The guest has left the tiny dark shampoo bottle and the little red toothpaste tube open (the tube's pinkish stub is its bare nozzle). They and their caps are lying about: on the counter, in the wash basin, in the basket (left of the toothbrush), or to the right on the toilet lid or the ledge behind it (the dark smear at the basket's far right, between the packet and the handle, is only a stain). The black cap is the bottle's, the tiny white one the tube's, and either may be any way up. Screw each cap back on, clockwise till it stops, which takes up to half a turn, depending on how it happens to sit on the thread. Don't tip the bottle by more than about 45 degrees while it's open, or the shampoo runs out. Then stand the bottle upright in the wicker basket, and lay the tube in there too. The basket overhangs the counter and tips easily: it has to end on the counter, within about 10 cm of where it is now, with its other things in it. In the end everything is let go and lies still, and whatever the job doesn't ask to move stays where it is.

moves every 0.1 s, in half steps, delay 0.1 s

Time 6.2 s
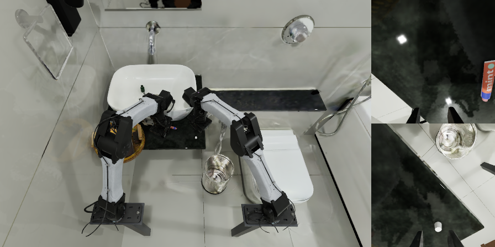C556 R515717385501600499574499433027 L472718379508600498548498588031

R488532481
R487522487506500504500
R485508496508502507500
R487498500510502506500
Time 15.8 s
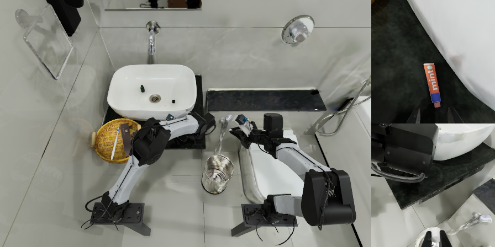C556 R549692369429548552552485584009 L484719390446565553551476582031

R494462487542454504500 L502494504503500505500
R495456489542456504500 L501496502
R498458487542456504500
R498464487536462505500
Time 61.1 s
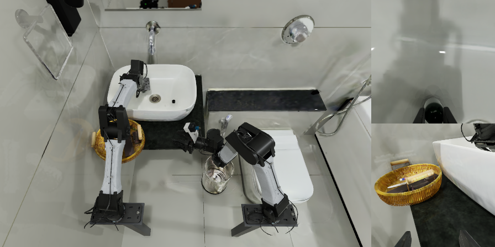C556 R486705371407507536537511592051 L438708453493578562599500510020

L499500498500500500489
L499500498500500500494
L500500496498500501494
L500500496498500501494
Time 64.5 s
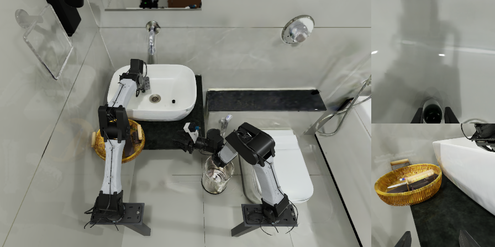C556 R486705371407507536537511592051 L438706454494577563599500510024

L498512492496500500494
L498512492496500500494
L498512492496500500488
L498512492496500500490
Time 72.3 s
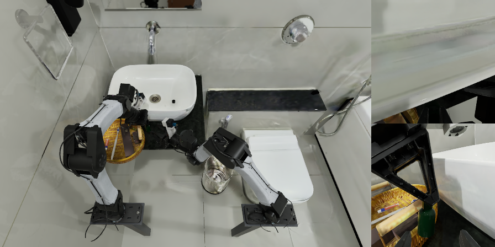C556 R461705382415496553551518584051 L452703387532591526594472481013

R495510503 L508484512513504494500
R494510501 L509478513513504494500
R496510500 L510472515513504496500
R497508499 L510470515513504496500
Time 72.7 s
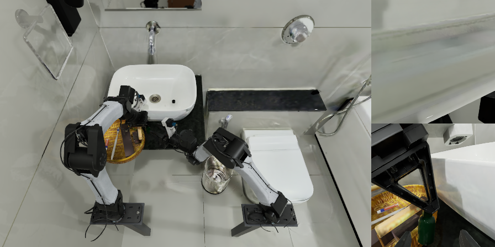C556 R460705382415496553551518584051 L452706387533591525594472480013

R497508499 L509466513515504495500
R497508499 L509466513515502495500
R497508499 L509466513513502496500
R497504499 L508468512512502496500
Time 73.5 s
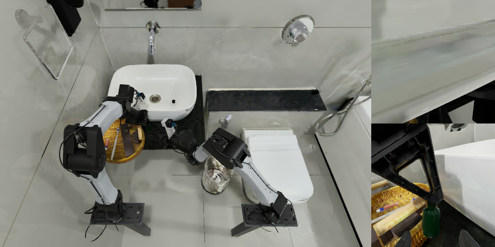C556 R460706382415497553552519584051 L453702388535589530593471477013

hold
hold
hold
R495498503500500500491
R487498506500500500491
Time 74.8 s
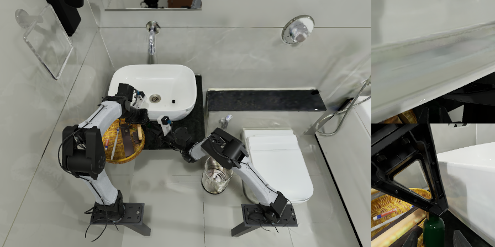C556 R454704385415496553551519584039 L453701389535588531593471477013

R495510503 L499504498
R498510501 L499504498
R500508500 L499504498
R500508500 L499504498
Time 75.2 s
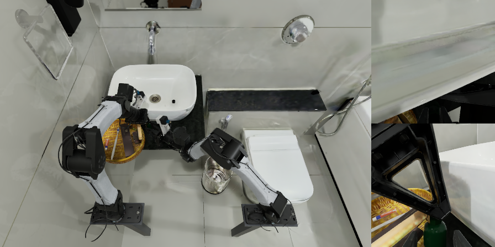C556 R454705386415496553551519584039 L453701389535588531593471477013

R500508500500502500491
R500506500500500500491
R500504500500500500482
R500498500503500501482
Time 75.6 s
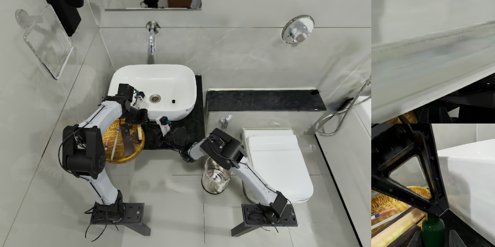C556 R454706385415497553552519583025 L453701389535589530593471477013

R501496502503500501484
R502496504503500501485
R502496504501500502491
R501496502501500502491
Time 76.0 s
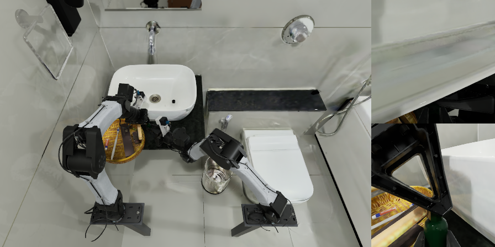C556 R453706385415497553552519583022 L453701389535589530593471477013

R500496500501500502491
R500496500
hold
hold
hold
R499496498
R500496500
R500496500
hold
hold
hold
hold
hold
R500496500
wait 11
L502500499500500500517
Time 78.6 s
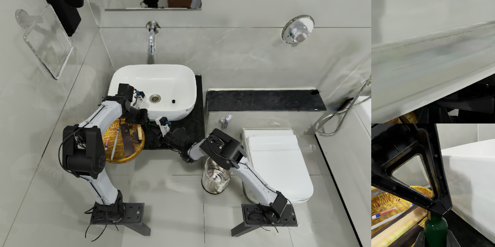C556 R453706385415497553552519584022 L453701389535589530593471477015

L502500499500500500517
L500500500500500500512
R500506500
R500508500
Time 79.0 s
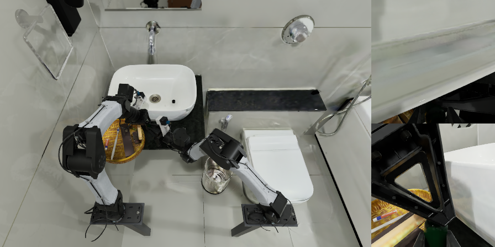C556 R453705385415495553551519584022 L453702388535589529593471477029

R500508500
R500508500 L496486500
R500508500 L492474497
R500508500 L495444498506504499500
R500506500 L495414503511510499500
R499504498 L494412505513510500500
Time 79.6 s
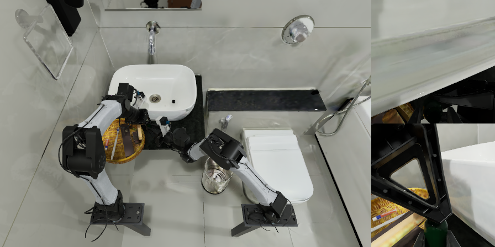C556 R453706385415496553551519584022 L453696388536589529592471475029

L501406511515516499500
L508412512513520500500
R503498501 L514410515514524502500
L512440510510520502500
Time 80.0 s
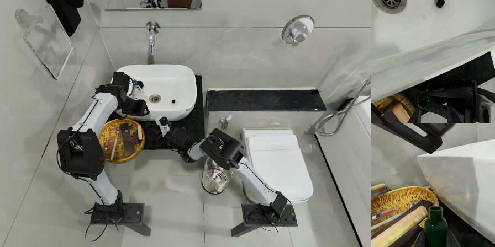C556 R453706385415497553552519584022 L454681392539585535590473466029

R511498499503500496490 L518460518508524503500
R521498497504500496490 L523470529506528504500
R524498495504500496490 L522470536508528503500
R541484498511502495490 L527478549514532502500
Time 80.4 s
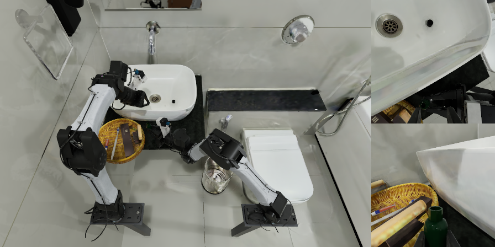C556 R455710384415501553553519583022 L456673398542583537587476456029

R555464498518502496490 L530494557514536502500
R553450498521500498490 L530504557514534502500
R559442498527498500490 L532514565514536502500
R564444495529498499490 L533514566517538503500
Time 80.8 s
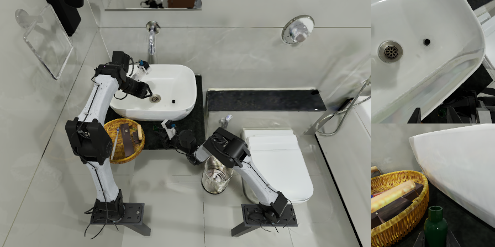C556 R465711384416504555555511583022 L459672409547580536578481441029

R564452491528498497490 L534508568519536502500
R571452490529498495490 L535518567521538501500
R574450488530496494490 L538530564521540501500
R561450488529496495490 L534528550516536501500
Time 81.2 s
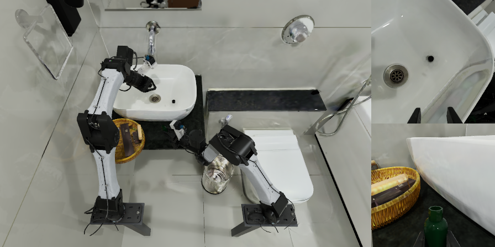C556 R476711383417506555556503583022 L463674420552577537569488429029

R554450491528496497490 L533552535513532500500
R547454490526496498490 L534570519512530501500
R540460487523494497490 L531570514511528499500
R531462491520496499490 L533570517517526498500
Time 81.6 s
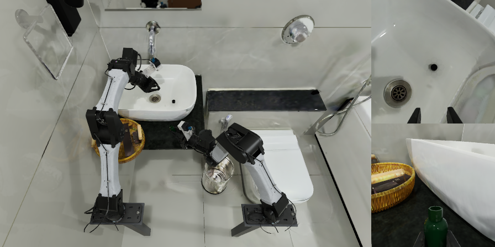C556 R485709382417505556555494583022 L466684423556577532559490420029

R522462494519496502490 L533570522521524497500
R516464492517496503490 L532584515519522497500
R512466492513496503490 L529548517521518497500
R508468494511498504490 L531532523523514497500
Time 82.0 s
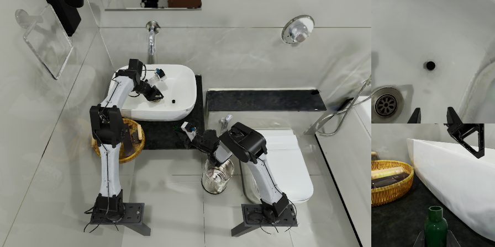C556 R488708381417504555554490583022 L469698423558576528552491415029

R504466496511498504490 L530522525522512496500
R503468496509498505490 L529532519516512497500
R503470496509498505490 L525532514513510498500
R503472496509498505490 L522534514510508497500
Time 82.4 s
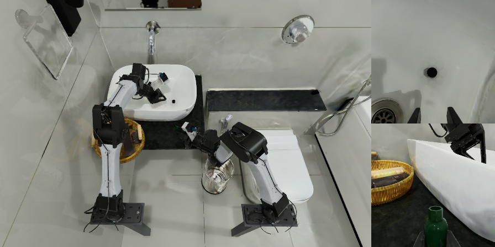C556 R488707381416504555554489583022 L472701426560573532549498413029

R504474498507498505490 L520542508505508497500
R502482499 L519542506504506498500
R502492499 L519540506502506499500
L519538506
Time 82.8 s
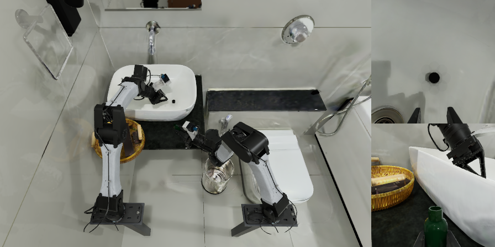C556 R488703381416500554554487583022 L474704427561572533548500412029

L519538506
L516536505
L513528505
L511522504
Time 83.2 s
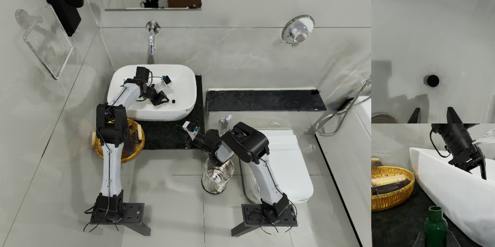C556 R488703381416499554554487583022 L475706428561572533547500412029

L510522502
L509522500
L509522500
L509524500
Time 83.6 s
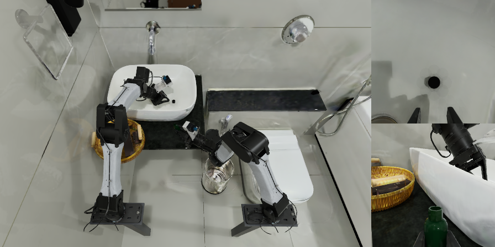C556 R488703381416499554554487583022 L475706428561572533547501412029

L508522498
L504516498
L502506499
hold
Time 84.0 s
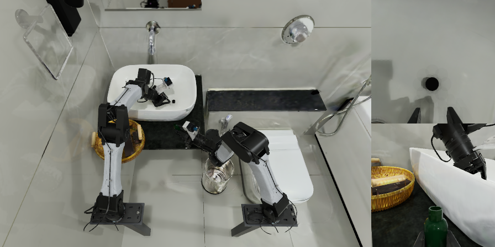C556 R488703381416499554554487583022 L476709428561573532546499411029

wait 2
L504502504
L510508506
L518516514
L524516517
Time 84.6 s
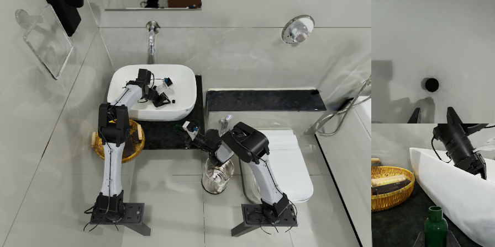C556 R488703381416499554554487583022 L477711428562573531546499411029

L523512520
L518500518504498498500
L512494519
L510494520506496499500
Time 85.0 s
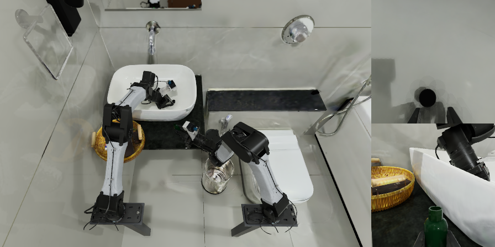C556 R488703381416499554554487583022 L480715429562573529544499410029

L511496522
L512500519
L511500517
L508500516
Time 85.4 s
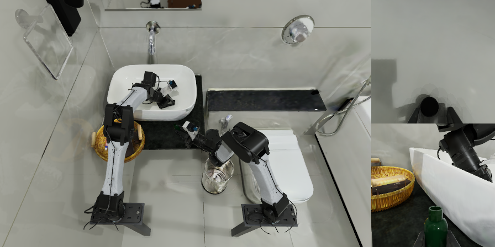C556 R488703381416499554554487583022 L482716430563572531544500410029

L504498513
L502498513
L498498510
L498498510
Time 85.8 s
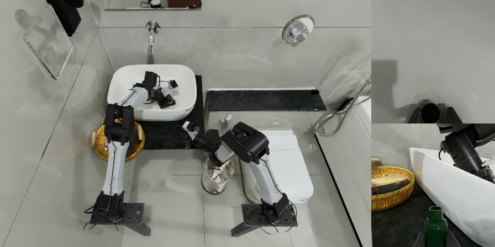C556 R488703381416500554554487583022 L483716431563571531544500410029

L498498510499496503493
L498498510499496503493
L498498505499496503486
L496498500496496502487
L497498499498498501489
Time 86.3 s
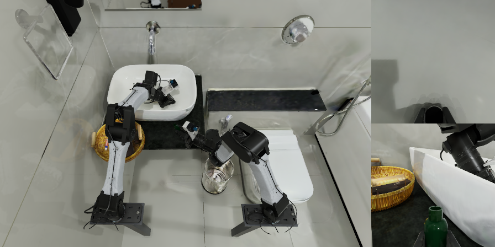C556 R488704381416500554554487583022 L483716432563571532545501411017

L497498499498498501490
L497498499498500501493
L497498499500500500493
hold
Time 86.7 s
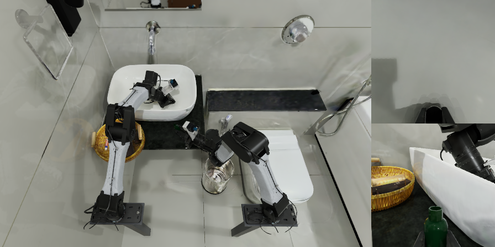C556 R488704381416500554554487583022 L483716432562572531545500411017

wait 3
L500488500
L500476500
L499448489498500501490
L498420483
L498392461496502504490
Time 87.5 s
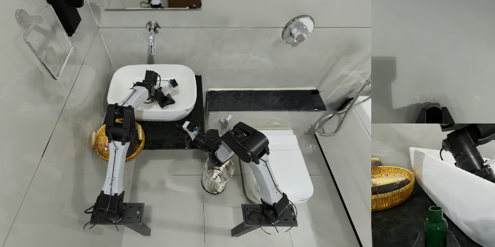C556 R488704381416500554554487583022 L483715431562573529545498411017

L498370441494504505490
L500354418492506506490
L501354403490508507490
L504372391486510512490
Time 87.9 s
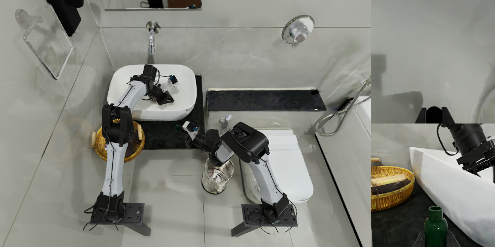C556 R488704381416500554554487583022 L482700422560576524545493411017

L505394384479510512490
L503424398479508512490
L500444415481508512490
L497454435487506509490
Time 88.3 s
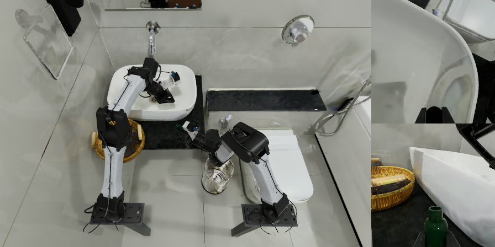C556 R488704381416500554554487583022 L484689408557581513541486410017

L496458451492504506490
L497460457496504504490
L499458462498504505490
L500454473
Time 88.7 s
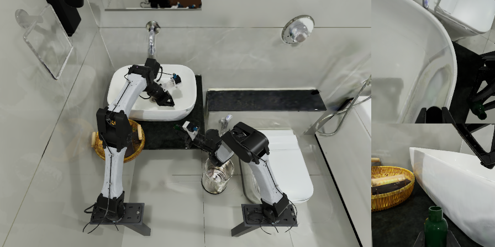C556 R488704381416500554554487583022 L484688402554584506541481411017

L501454475503504501490
L501456475503504501490
L502460472501504502490
L503458474
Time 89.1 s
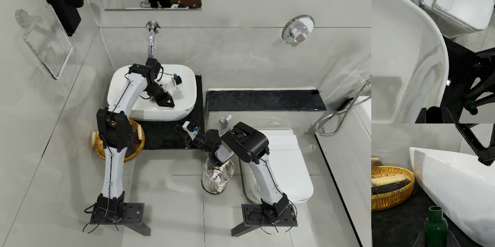C556 R488704381416500554554487583022 L484687400552585504541479411017

L503458479
L501460484
L498462487
L498462487
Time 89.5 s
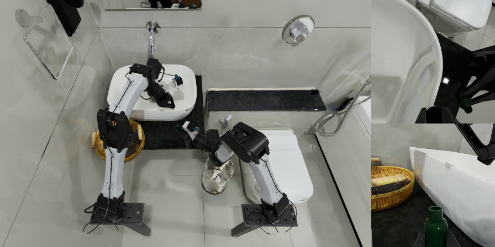C556 R488704381416500554554487583022 L485687399552585503540479411017

L498462487
L498462487
L499466489
L501480493
L501496497
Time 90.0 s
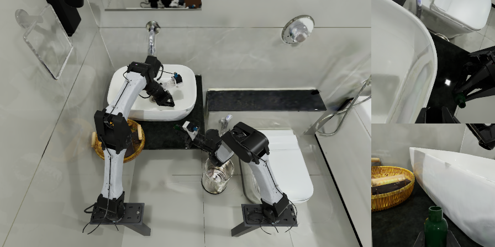C556 R488704381416500554554487583022 L484682398553585506540482410017

L501504502
L501506502
L500506504
L502506504
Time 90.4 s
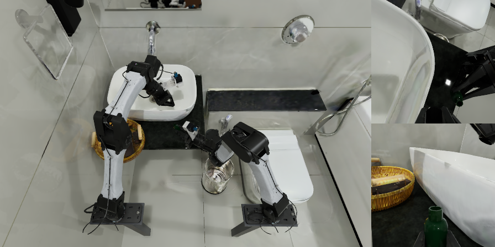C556 R488704381416500554554487583022 L485681397553585506539482410017

L500506504
L500506504
L501508502
L501508502
L501508502
L501508502
L501508502
L501508502
L501508502
L501508502
L501506502
L500504500
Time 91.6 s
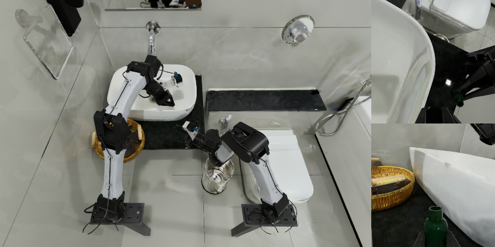C556 R488704381416500554554487583022 L485682398553585506539482410017

hold
hold
hold
hold
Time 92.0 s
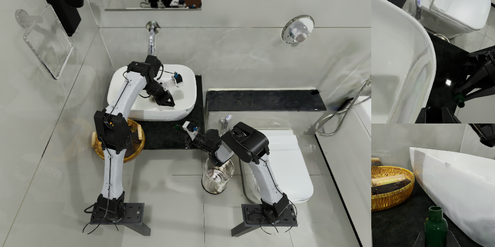C556 R488704381416500554554487583022 L485682398553585506539482410017

hold
R502498490500502500490 L505504488
R505494482498504501490 L512506479
R510484457496510502490 L525510456505500497490
R513466440498514505490 L536494442516498492490
R507452445502514508490 L533470455522496489490
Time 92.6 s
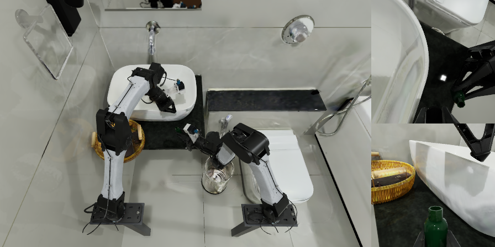C556 R490707375417506556555489583022 L487692389550586498538476411017

R509442446504518512490 L537470475530496485490
R518446446502522513490 L537494489532494484490
R521452443499522512490 L532518480525492488490
R520448441499524512490 L535528485525492488490
